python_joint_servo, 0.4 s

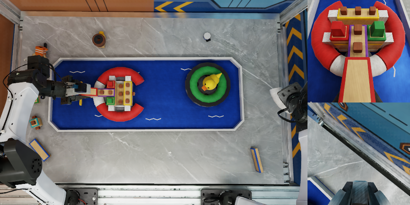R joints -20 103 83 -42 16 29, 401 -498 148, 36 -42 -84, -79 -61 -3, 22. L joints 7 129 99 -68 45 101, 414 245 62, 1 -71 -71, -100 -1 0, 31. Camera 301 -10 860, 10 -1 -100, 1 -100 1
right.servo_j([-0.344, 1.792, 1.453, -0.733, 0.280, 0.508])
right.gripper.move(0.022)
left.servo_j([0.128, 2.247, 1.728, -1.195, 0.778, 1.763])
left.gripper.move(0.031)

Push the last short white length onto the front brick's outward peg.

right.servo_j([-0.182, 1.927, 1.860, -1.084, 0.043, 0.182])
right.gripper.move(0.000)
left.gripper.move(0.000)
